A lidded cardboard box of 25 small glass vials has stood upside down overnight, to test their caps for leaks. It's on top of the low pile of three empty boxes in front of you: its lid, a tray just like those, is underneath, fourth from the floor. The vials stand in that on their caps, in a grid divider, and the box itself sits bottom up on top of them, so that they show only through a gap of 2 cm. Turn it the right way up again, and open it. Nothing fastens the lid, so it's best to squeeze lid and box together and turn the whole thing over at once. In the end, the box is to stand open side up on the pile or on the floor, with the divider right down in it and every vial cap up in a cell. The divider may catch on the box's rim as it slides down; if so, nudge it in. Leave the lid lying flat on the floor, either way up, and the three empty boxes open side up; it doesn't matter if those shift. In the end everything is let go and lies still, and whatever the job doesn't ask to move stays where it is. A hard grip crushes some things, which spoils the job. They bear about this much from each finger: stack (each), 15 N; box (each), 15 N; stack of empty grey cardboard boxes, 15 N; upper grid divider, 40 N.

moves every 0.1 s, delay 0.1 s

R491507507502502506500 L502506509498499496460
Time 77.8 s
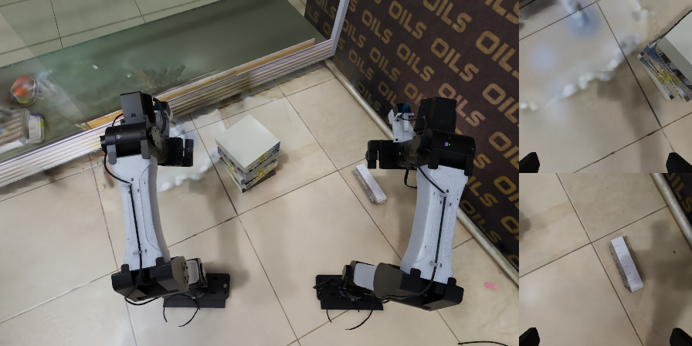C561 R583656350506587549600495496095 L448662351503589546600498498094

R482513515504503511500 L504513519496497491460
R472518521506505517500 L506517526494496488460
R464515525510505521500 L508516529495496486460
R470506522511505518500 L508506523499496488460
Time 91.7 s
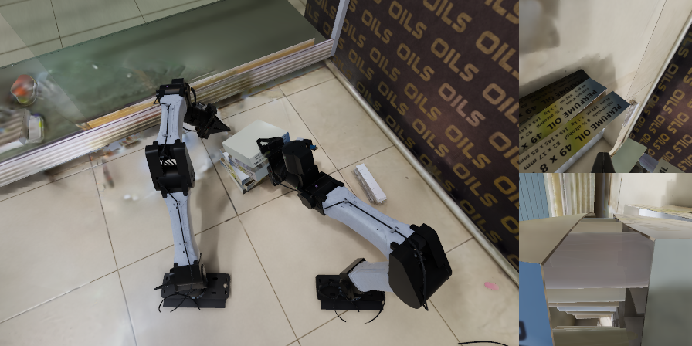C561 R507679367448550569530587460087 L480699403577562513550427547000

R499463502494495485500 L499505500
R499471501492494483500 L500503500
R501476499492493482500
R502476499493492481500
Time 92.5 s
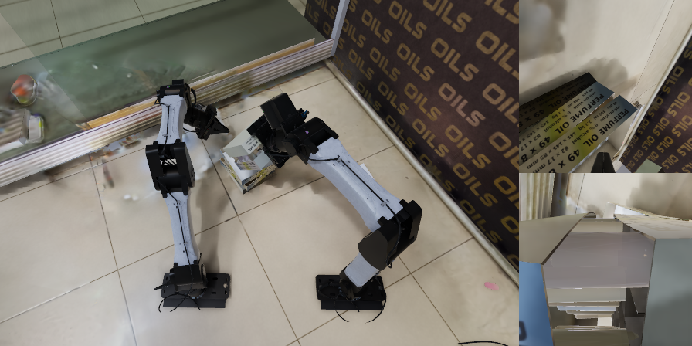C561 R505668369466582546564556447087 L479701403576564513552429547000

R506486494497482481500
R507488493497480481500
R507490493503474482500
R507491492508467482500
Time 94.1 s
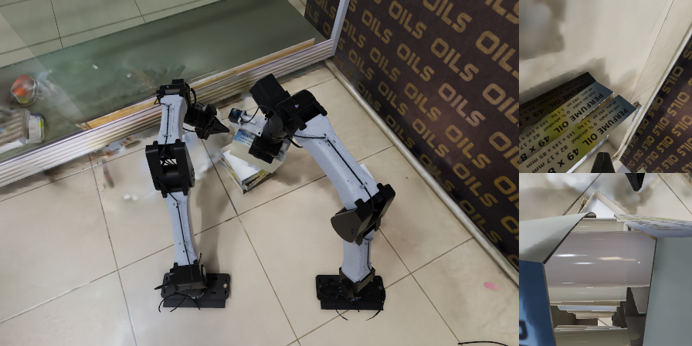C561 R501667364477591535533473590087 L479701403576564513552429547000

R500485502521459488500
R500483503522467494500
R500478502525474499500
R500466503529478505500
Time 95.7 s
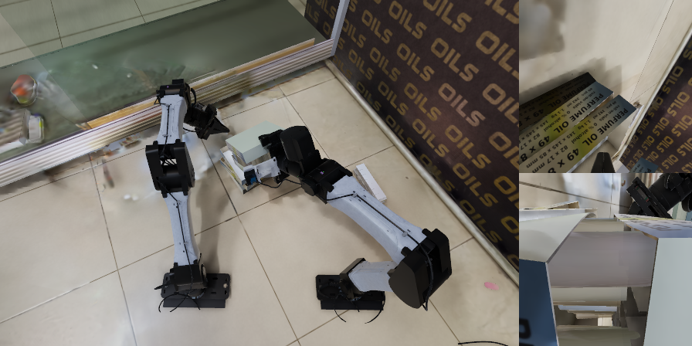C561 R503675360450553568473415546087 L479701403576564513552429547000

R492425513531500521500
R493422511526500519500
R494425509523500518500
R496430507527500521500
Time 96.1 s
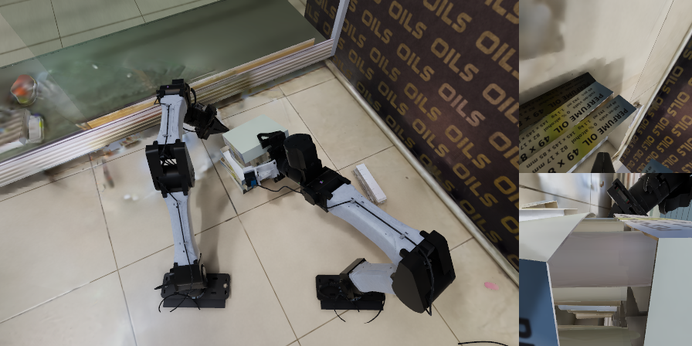C561 R501673362446542573477409535087 L479701403576564513552429547000

R498433505532501524500
R498437505536501527500
R498441505531501523500
R498439505526500520500
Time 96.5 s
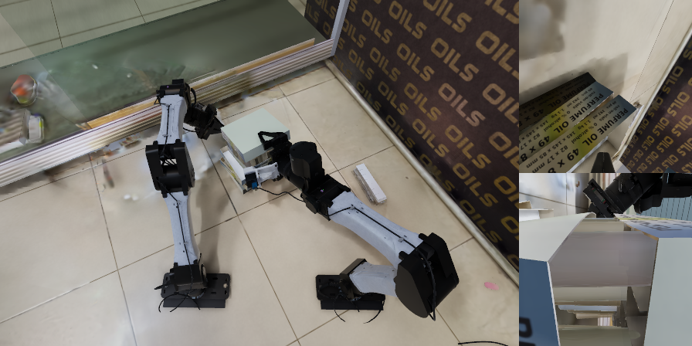C561 R501671362443526578486403522087 L479701403576564513552429547000

R498436505522501517500
R498439504520501516500
R499446503517500514500
R500451502516501512500
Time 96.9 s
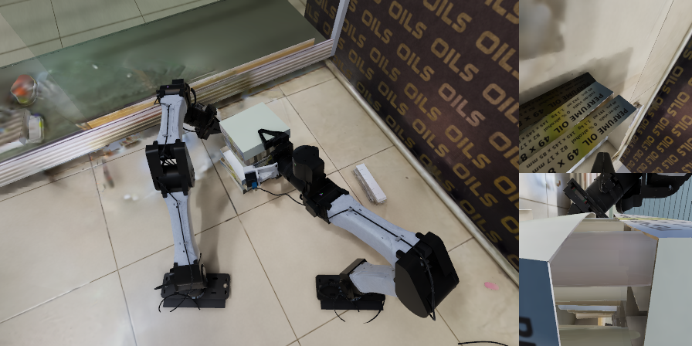C561 R500667363441517579491401514087 L479701403576564513552429547000

R500454502514501511500
R500458501513500510500
R501463501511500509500
R501467500510500508500
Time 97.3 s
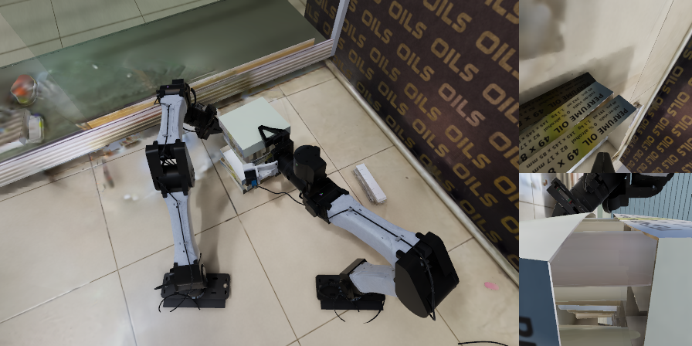C561 R500664364441511580495401509087 L479701403576564513552429547000

R500471500508500507500
R500478500506500505500
R500485501504500504500
R500492501
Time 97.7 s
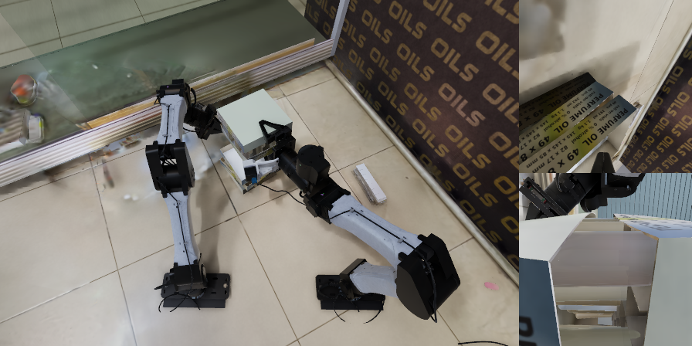C561 R500657364441502580500400502087 L479701403576564513552429547000

R499497500
hold
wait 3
R500511499502500502500
R500523498505500504500
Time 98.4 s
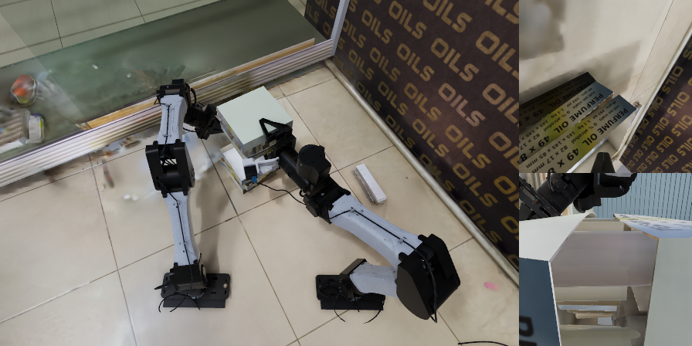C561 R500655364441500580501400501087 L479701403576564513552428547000

R501539497506500505500
R500557496505500504500
R499558498502500502500
R499555496
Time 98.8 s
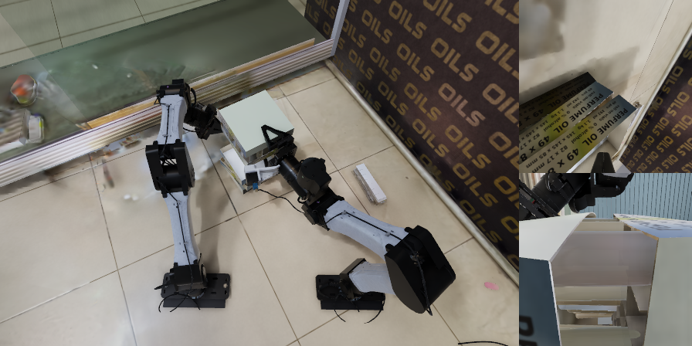C561 R500663363441490580507400493087 L479701403576564513552428547000

R501546494503500502500
R501530493504500503500
R502532492502501502500
R503536492
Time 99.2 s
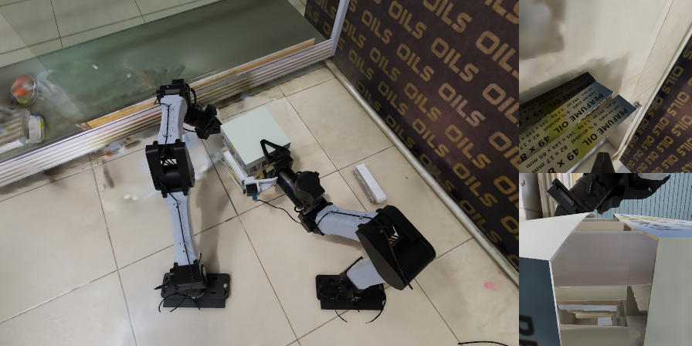C561 R500676363441489580508401492087 L479701403576564513552428547000

R503531493
R504538494496501497500
R505538495495501495500
R504533495495501496500
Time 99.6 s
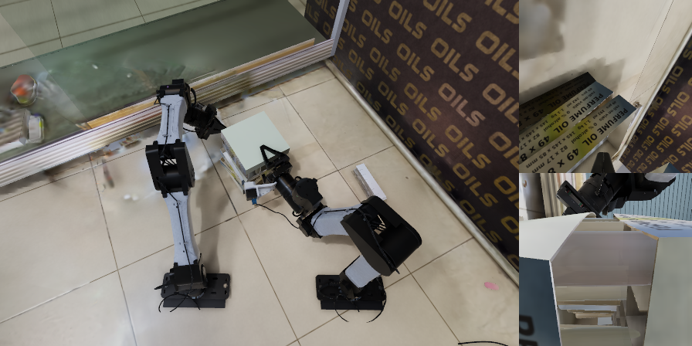C561 R500681362441486580509401490087 L479701403576564513552428547000

R504538495494500495500
R504540495493500494500
R504539495493500494500
R504538494492500493500
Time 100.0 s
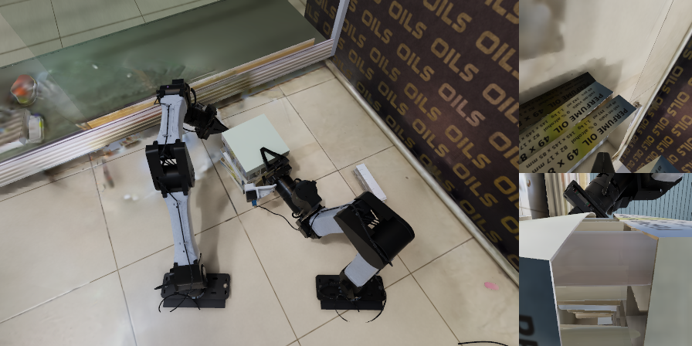C561 R500684362441487580509401491087 L479701403576564513552428547000

R504536494492500494500
R504536494492500494500
R505535494492500494500
R505537494492500493500
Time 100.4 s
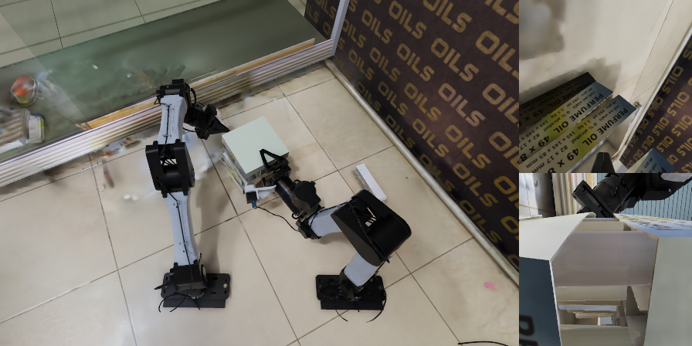C561 R500687362441489580508401492087 L479701403576564513552428547000

R505537494491500493500
R504539494491500493500
R505537494491500493500
R505536494491500493500
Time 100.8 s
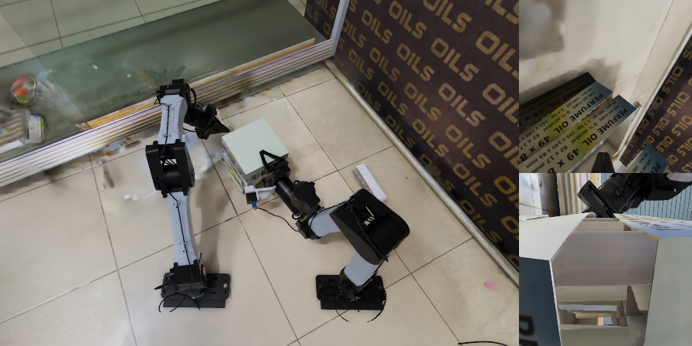C561 R500688362441491580507400493087 L479701403576564513552428547000

R505533493492500494500
R505533493492500494500
R505533493492500494500
R505533493492500494500
R504529495493500494500
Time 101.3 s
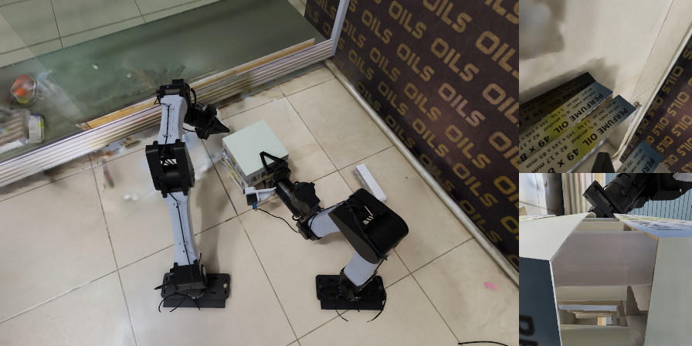C561 R500691361441493580505400495087 L479701403576564513552428547000

R502519497495500496500
R500507499
R500507499
R500507499
R500506499
R500506499
R500506499
R500506499
R500506500
R500506500
R500506500
R501506500
R500506500498500498514 L502505500500502500500
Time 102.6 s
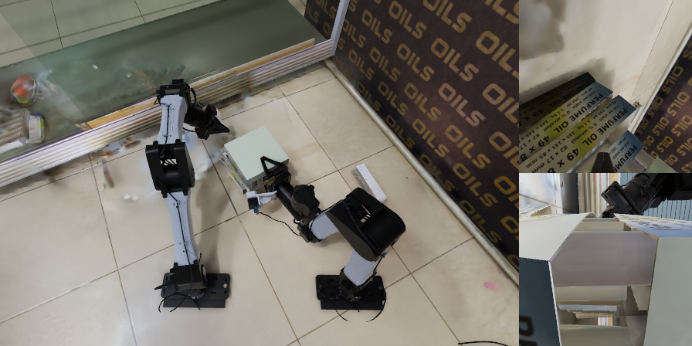C561 R501695360441497580503400499087 L479701403576564513552428547000

R500506500498500498508 L505510501501504501500
R500505500499500499505 L507515502501506501500
R500505500 L507517501501507501500
R500505500 L508515500501507501500
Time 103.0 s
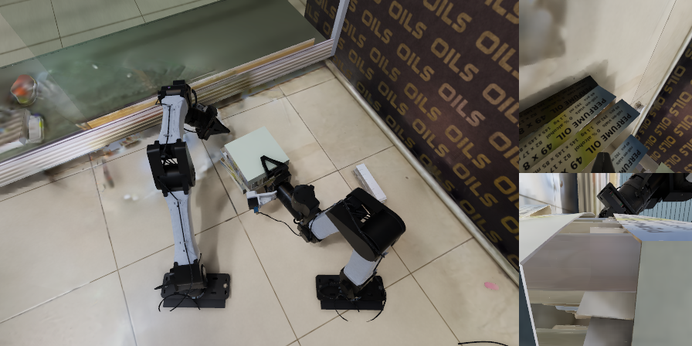C561 R501695360441497580503400499094 L480704404576564512553428545000

R501505500 L506509498501505501500
R500504500 L505506498501505501500
R500504500 L504506499501504502500
R500504500 L505508499501505502500
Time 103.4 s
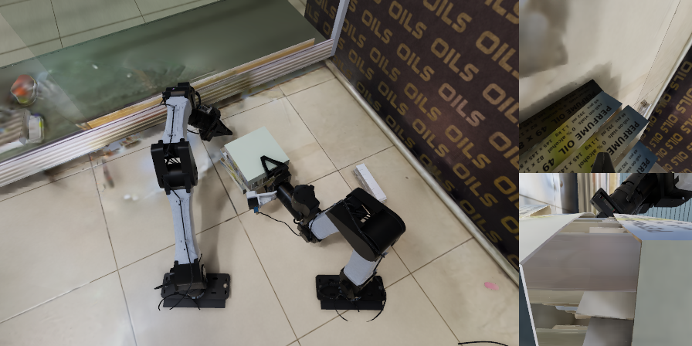C561 R501695360441497580503400499094 L482706404577563509555428542000

R500503499 L506511498500505502500
R500503500 L505511498500505502500
R500503500 L503509498500504502500
R500503500 L501506497500503502500
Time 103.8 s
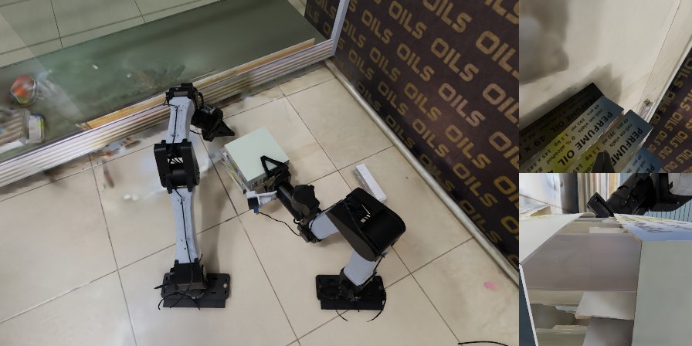C561 R501695360441497580503400499094 L483709404577563507556427539000

R500503500 L500503497
R500503500 L500502497
R500502500 L500502497
L499502497
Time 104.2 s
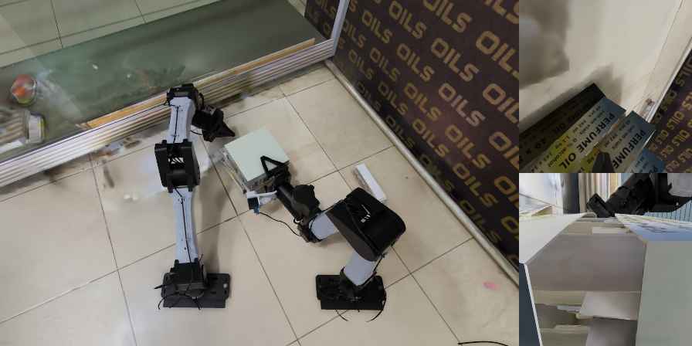C561 R501695360441498581502400499094 L484709404577563506557427539000

L499502498
L499502498
hold
L500502499
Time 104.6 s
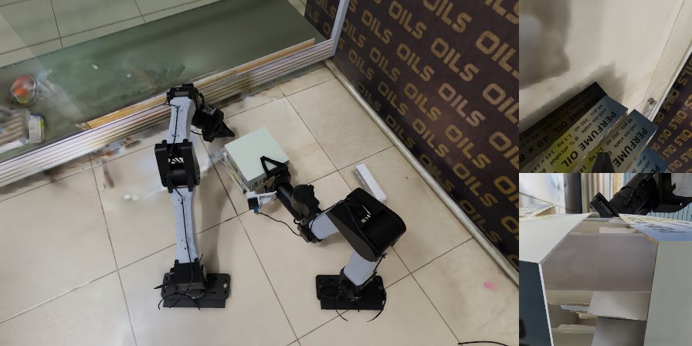C561 R501696360441499581502400500094 L484709403576564505558428538000

hold
hold
hold
R502500497 L502501497
R504500495 L503501495499501499500
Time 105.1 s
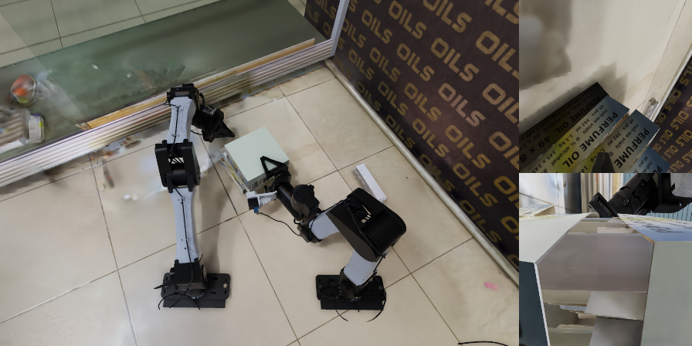C561 R501696360441499581502400500094 L483710403576565505559428538000

R509500489499500499500 L504500493
R512501485 L505494495500501499500
R514502483 L505493494
R512502484 L505488496502501499500
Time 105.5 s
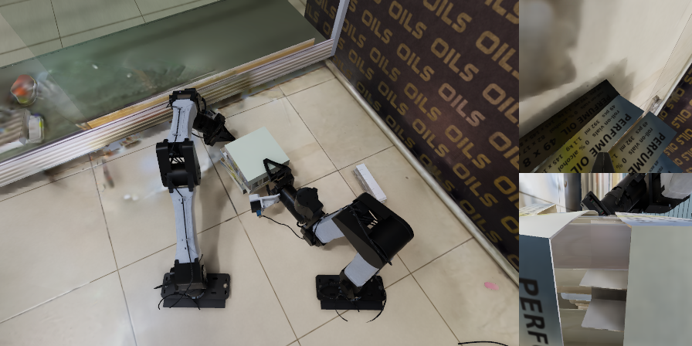C561 R504695357441499581502400500094 L484713401576565501559430541000

R511502486 L504487495502501499500
R507502490 L503483498504501499500
R506502492 L502483498504501499500
R506501493 L502482498504500499500
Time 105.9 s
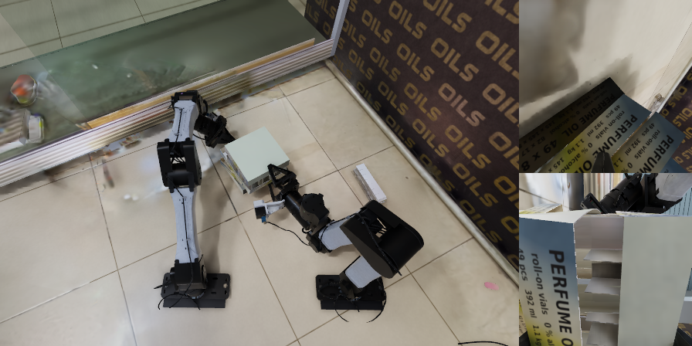C561 R506695353440500580501400501094 L485715400576565499559431541000

R507501492 L503482498504500499500
R508500492 L503481498504500499500
R507501492 L503479500505500499500
R507501493 L502479500505500499500
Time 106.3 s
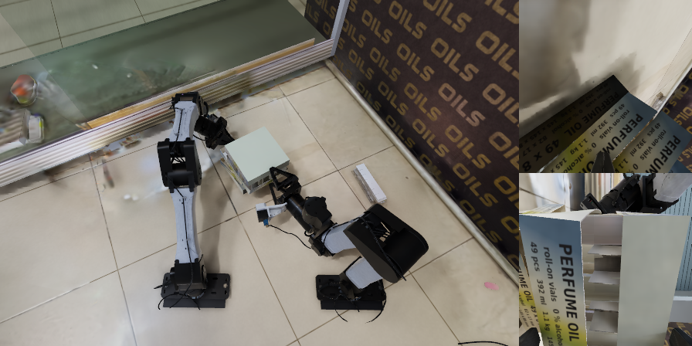C561 R508695350440500580501400501094 L486715398576564498559431542000

R505500496 L502479500505500499500
R503501498 L502479501505500499500
R502501499 L502480501505500499500
R502502499 L502480501505500499500
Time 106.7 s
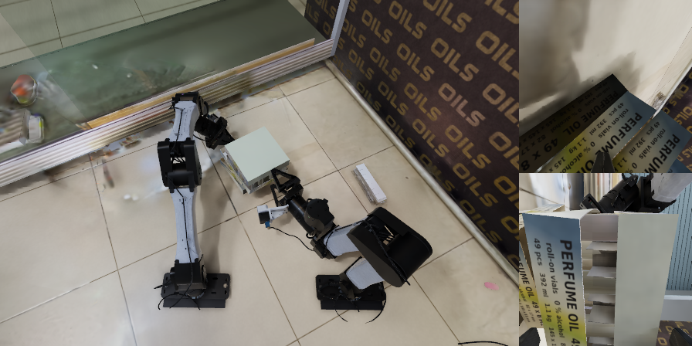C561 R509695349440500580501400501094 L486715398576564498559431542000

R502502499 L501482501505500499500
R502502499 L501487501504500499500
R502502499 L501495501
L501502501
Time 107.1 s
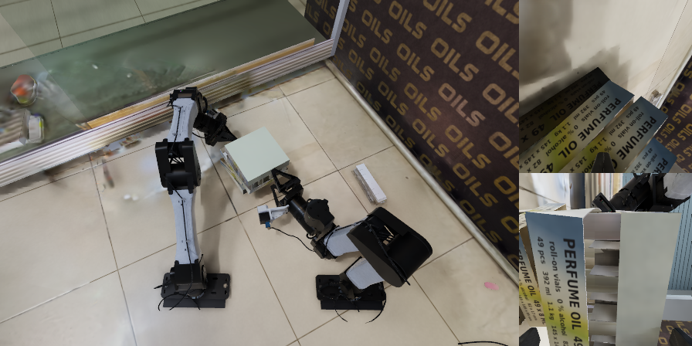C561 R509695349440500580501400501094 L486709398576564501559429538000

L501504500
L500504500
L500504500
L500502501
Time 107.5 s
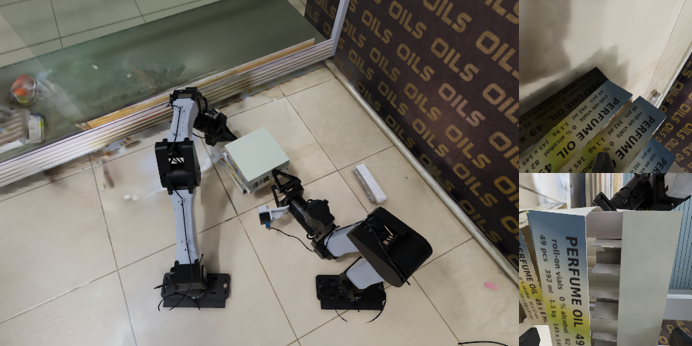C561 R509695349441500581501400501094 L486709398577564501559429538000

L500502501
L500502500
L500502500
L500502500
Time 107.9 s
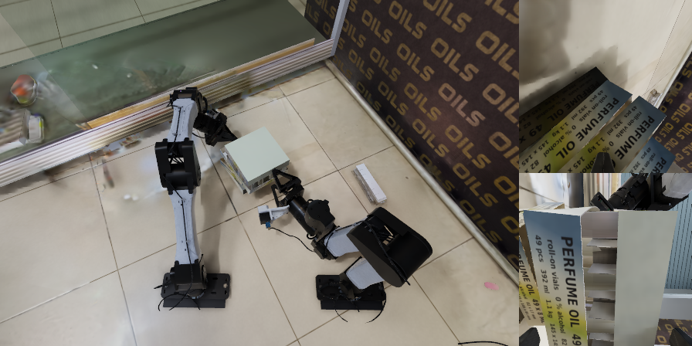C561 R509695349441499581502400500094 L486709399577564501559428538000

L500502500
R500502500500500499495 L500502500
R500502500500500499495 L500502500
R500501500500500500495 L500502500
R500501500500500500495 L500502500
R499500500500500500495 L500502500
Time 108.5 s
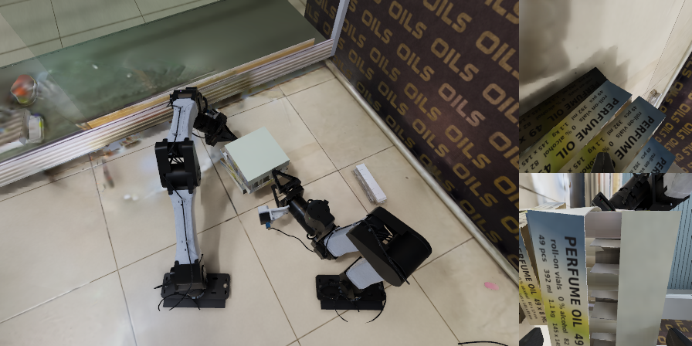C561 R509695349441500581501400500088 L486709399577564501559428538000

R500500500500500500495 L500502500
R500499500500500500495
R500499501500500500495
R500499501500500500495
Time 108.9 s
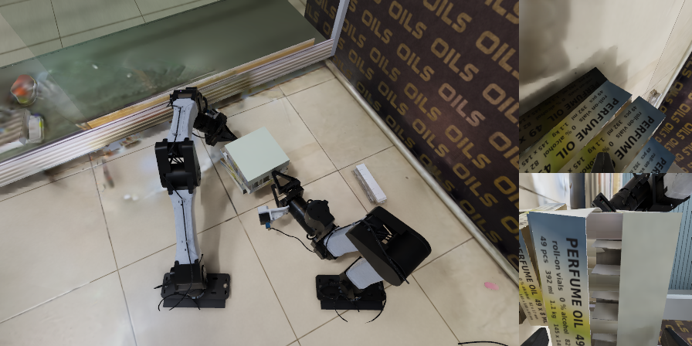C561 R509696349441500580501400501081 L486709399577564501559428538000

R500499501500500500495
R500499501500500500495
R500499501500500500495
R500499501500500500495
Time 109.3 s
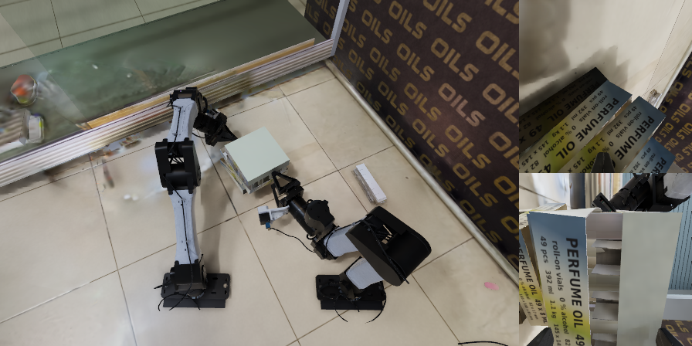C561 R509696349441500580501400501074 L486709399577564501559428538000

R500500500500500500495
R500500500500500500495
R500500500500500500495
R500499500500500500495
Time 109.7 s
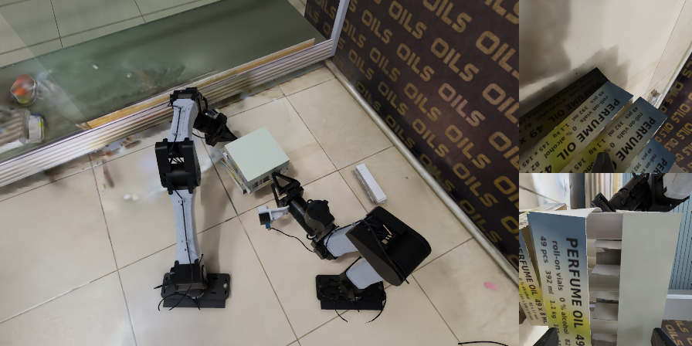C561 R509696349441500580501400501067 L486710399577564501559428538000

R500499500500500500495
R499499500500500500495
R500499500500500500495
R500499501500500500495
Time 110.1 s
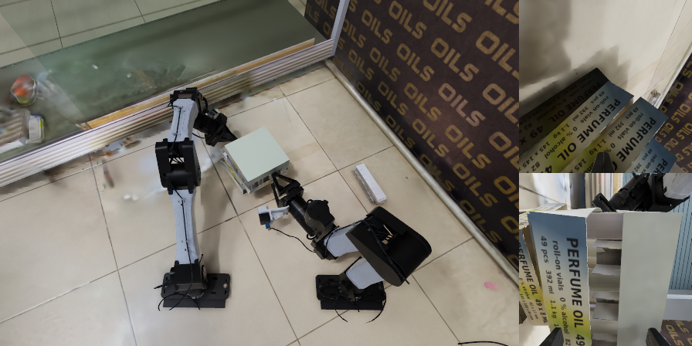C561 R509696349441500580501400501060 L486710399577564501559428538000

R500499501500500500495
R499499500500500500495
R499499500500500500495
R500499501500500500495
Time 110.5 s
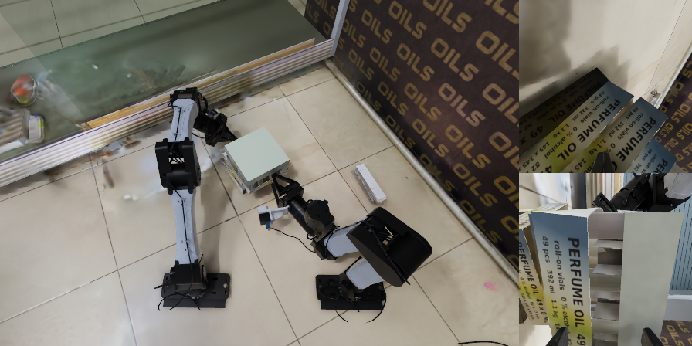C561 R509696349441500580501400501053 L486710399577564501559428538000

R500499501500500500495
R500499501500500500495
hold
hold
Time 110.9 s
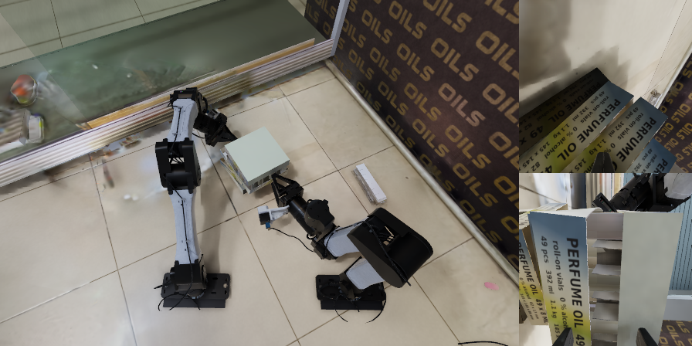C561 R509696349441500580501400501047 L486710399577564501559428538000

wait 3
R496500500501502501500
R493501500501503501500
R491501503501506501500
R491501506501507501500
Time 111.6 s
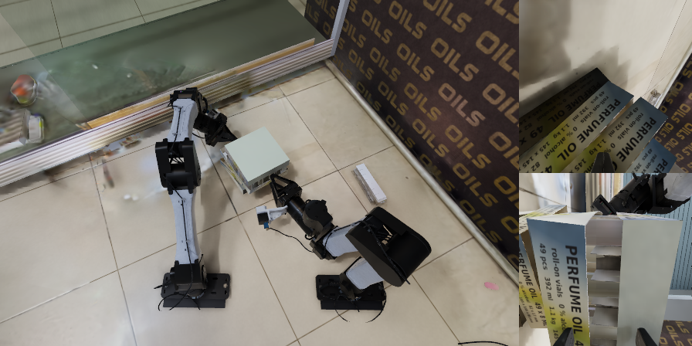C561 R508696349441500581501400501046 L486710399577564501559428538000

R492499512501507501500
R492498517501506501500
R491499520501504501500
R490501520
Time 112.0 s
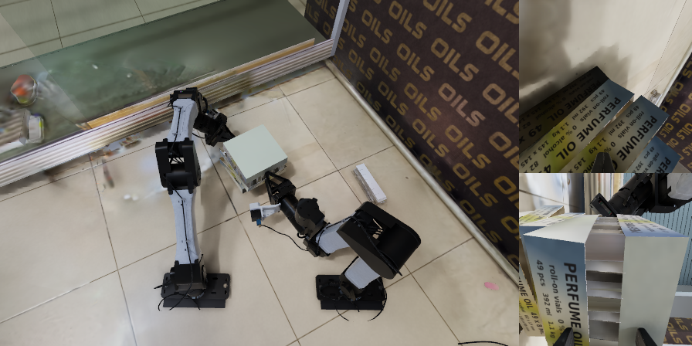C561 R504695352444499583501400500046 L486710399577564501559428538000

R491503518
R491504515
R498505507
R505507500
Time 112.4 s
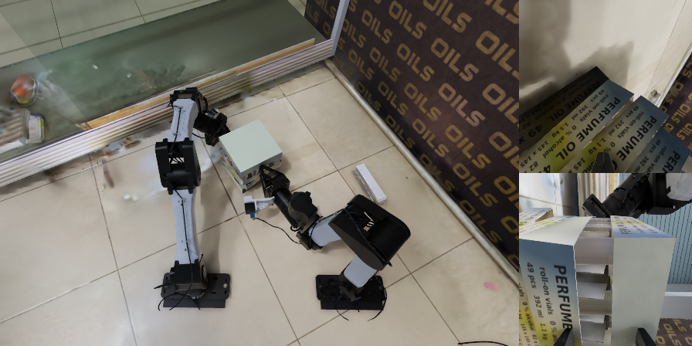C561 R500694356445498583502400499046 L486710399577564501559428538000

R508501496
R509495494
R508487494
R507485496
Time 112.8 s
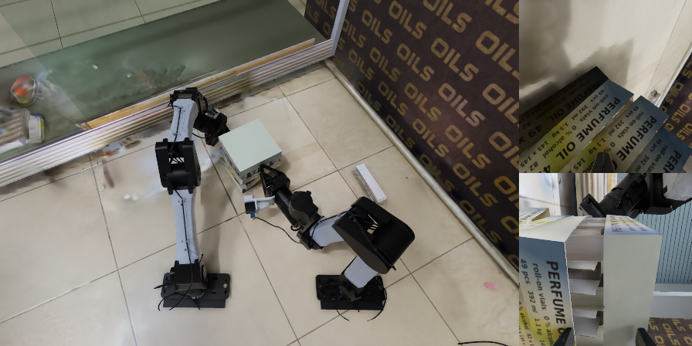C561 R501691356445497583503400498046 L486710399577564501559428538000

R505498498497501497500
R503508500496501497500
R501512501496501497500
R501510501497501498500
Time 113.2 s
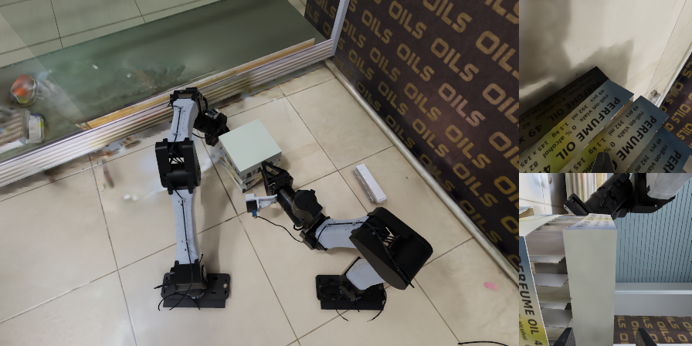C561 R502687355445496583503400498046 L486710399577564501559428538000

R501507501
R502506502
R502505501
R501504501
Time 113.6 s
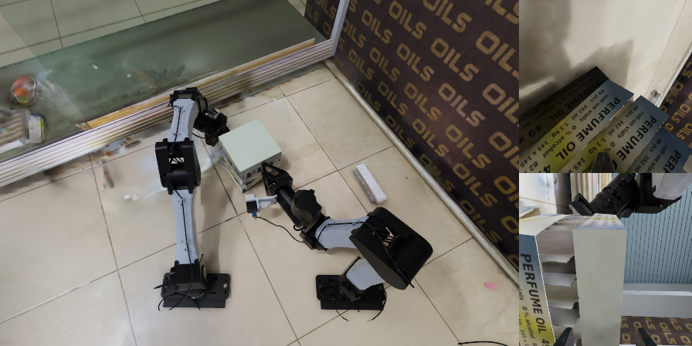C561 R502688355445498583502400499046 L486710399577564501559428538000

R501504501
R501504501
R501503501
hold
hold
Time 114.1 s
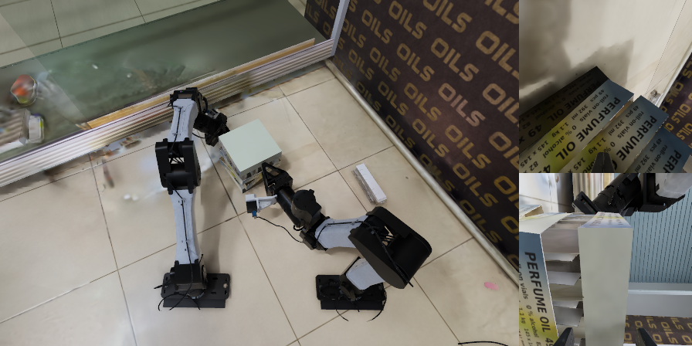C561 R502689355445499584502400500046 L486710399577564501559428538000

hold
R498500504
R496500506500501500500
R494499508501502500500
R493495509
R493493508
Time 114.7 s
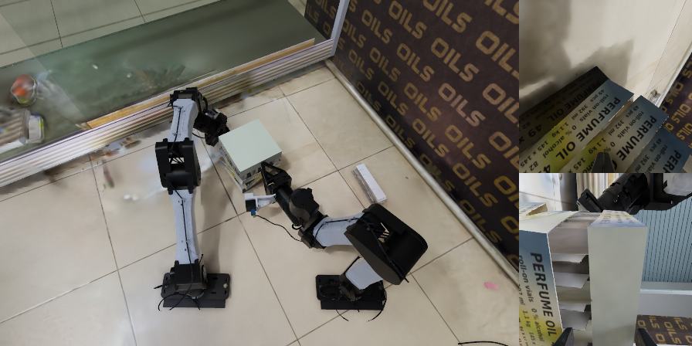C561 R501691357446501584501400501046 L486710399577564501559428538000

R493491508502501501500
R493492507
R494493505
R495495503
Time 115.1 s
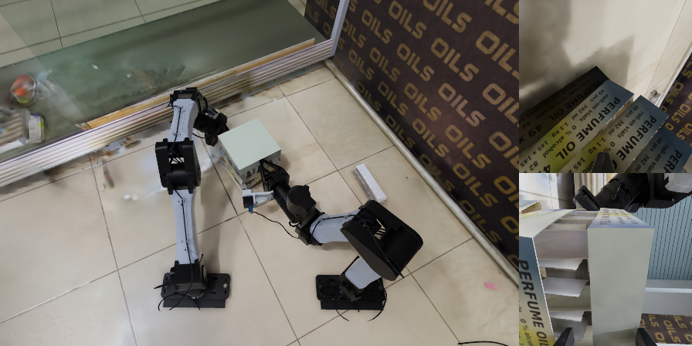C561 R500690359448500585501400501046 L486710399577564501559428538000

R496496502
R497496501
R497496501
R497496501
R497496501
R497496501
R498497500
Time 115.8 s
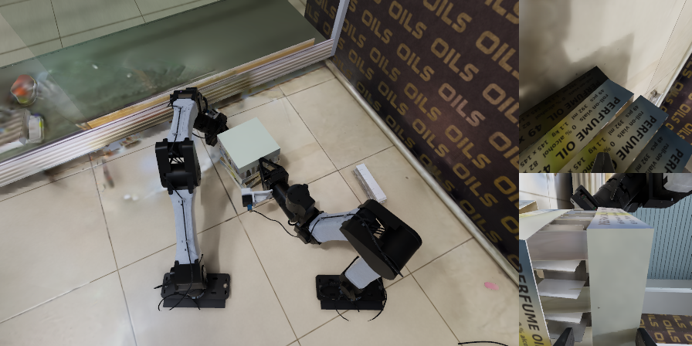C561 R500689360448500585501400500046 L486710399577564501559428538000

hold
hold
hold
R500499500501501500495
R500499500500501500495
